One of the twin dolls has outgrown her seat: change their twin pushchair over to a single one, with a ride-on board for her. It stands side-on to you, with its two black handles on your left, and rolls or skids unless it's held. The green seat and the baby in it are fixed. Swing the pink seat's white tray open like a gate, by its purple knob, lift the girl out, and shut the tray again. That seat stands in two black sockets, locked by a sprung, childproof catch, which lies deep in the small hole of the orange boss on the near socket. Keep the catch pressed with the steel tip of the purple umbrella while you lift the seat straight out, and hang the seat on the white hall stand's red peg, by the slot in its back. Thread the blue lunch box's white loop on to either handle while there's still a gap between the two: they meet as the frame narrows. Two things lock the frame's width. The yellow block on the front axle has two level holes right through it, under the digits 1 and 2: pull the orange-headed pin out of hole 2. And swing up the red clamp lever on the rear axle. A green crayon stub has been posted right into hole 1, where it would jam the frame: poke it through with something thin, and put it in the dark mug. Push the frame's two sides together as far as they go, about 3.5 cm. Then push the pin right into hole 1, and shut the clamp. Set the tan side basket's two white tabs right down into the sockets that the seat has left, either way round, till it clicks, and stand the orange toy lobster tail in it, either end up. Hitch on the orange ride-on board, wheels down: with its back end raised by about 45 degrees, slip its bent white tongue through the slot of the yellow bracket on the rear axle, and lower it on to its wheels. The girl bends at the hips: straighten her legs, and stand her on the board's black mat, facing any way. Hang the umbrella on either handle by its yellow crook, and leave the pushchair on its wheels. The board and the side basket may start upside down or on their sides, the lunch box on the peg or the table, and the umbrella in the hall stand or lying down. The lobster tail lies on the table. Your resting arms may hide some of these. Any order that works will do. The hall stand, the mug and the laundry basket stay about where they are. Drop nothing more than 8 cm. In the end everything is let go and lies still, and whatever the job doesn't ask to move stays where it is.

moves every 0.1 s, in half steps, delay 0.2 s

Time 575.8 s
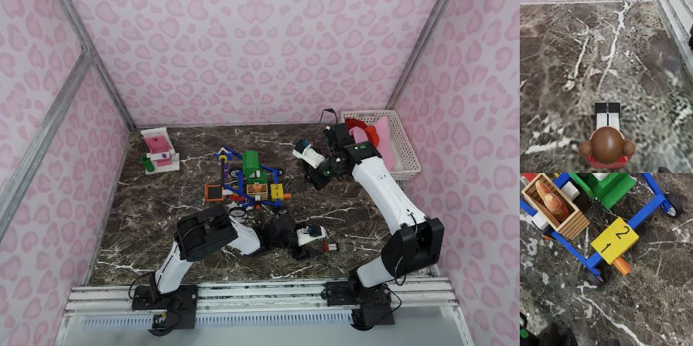C557 R529699373454585526563510577001 L550741337590542508508503400064

L512518490497504503500
L508520494497504505500
L509516495497502505500
L512510496
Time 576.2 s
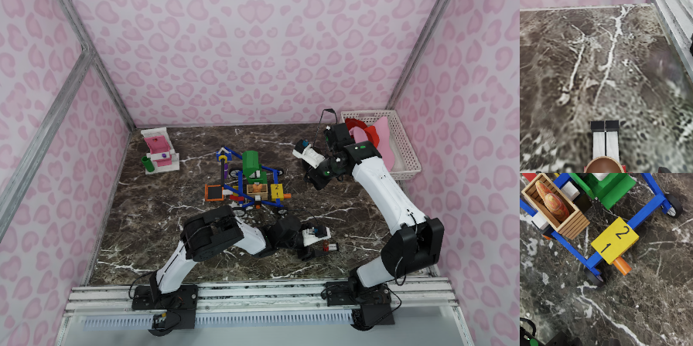C557 R529699373454585526563510577001 L554742337591541507506503400064

L509514495
L506520495497502505500
L503522497495500507500
L500518497495500507500
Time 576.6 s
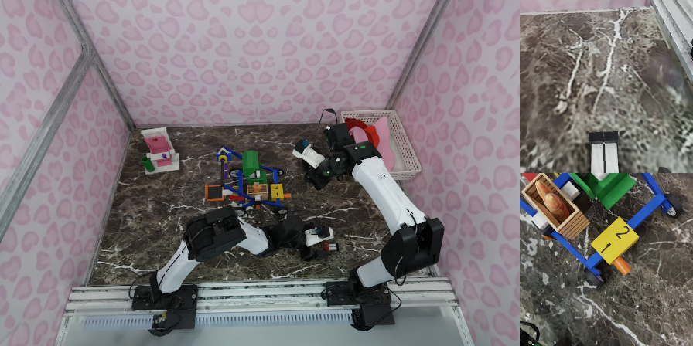C557 R529699373454585526563510577001 L557742336591540506505503400064

L497514497497500505500
L497512497
L496514498497500505500
L496514498497500505500
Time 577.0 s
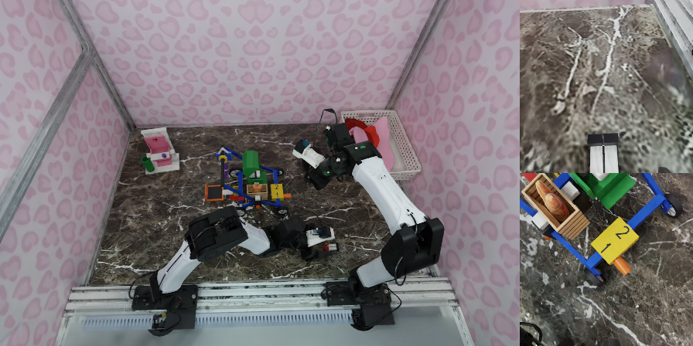C557 R529699373454585526563510577001 L558743336591540506505503400064

L496512498497500505500
L496512498497500505500
L496512498497500505500
L495512497497500505500
L495512497497500505500
L496512498
L496510498
L496510498
L496510498
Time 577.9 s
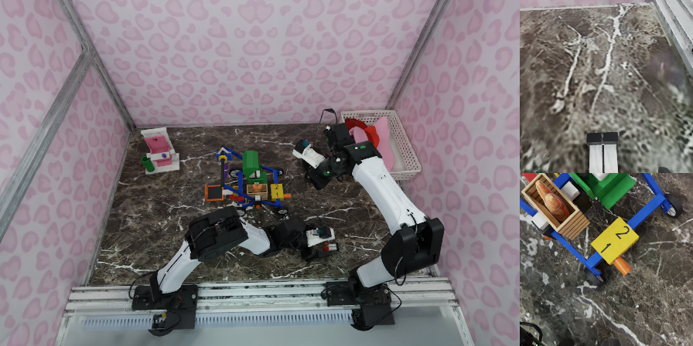C557 R529699373454585526563510577001 L557744336591541506505503400064

L496510498
L496510498
L496510498
L496508498
L496506498
L499504498
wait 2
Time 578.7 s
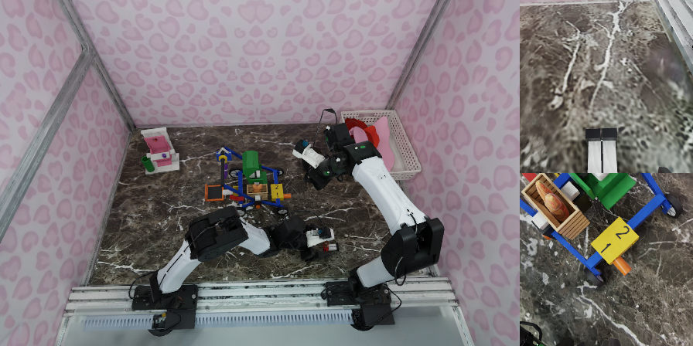C557 R529699373454585526563510577001 L557744336591542506505503400064

L499502498498500501460
L499502498498500501460
L499478498499500498460
L499456498499500498466
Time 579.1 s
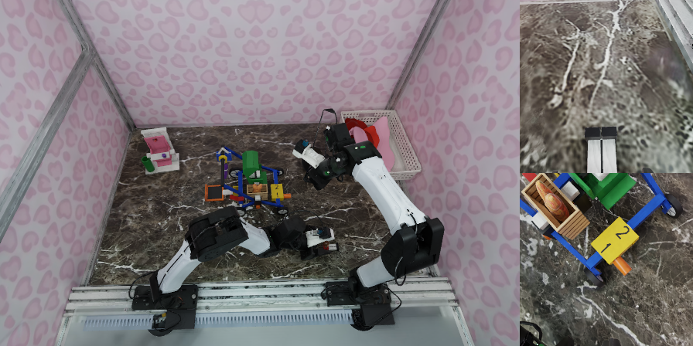C557 R529699373454585526563510577001 L557745336590542506505502400040

L479434506505496496466
L461412516511492494466
L464416516512492493490
L450426525520488489490
